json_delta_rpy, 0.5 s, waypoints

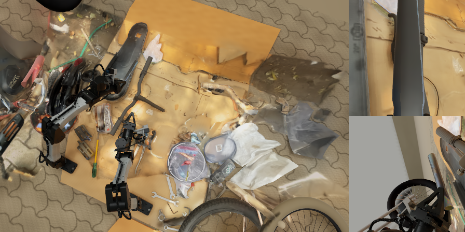R 466 -41 221, 96 29 2, -4 21 -98, 48. L 631 137 152, 79 -26 -56, -3 -92 39, 25. Camera 374 -357 1244, 18 9 -98, 45 -90 0

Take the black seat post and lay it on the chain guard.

{"right": {"position": {"x": 0.0, "y": 0.1, "z": 0.1}, "rotation": {"roll": -0.1, "pitch": 0.1, "yaw": 0.3}}, "left": {"position": {"x": 23.1, "y": 59.6, "z": -58.1}, "rotation": {"roll": 23.0, "pitch": 2.3, "yaw": 6.9}, "grip": 0.00}}
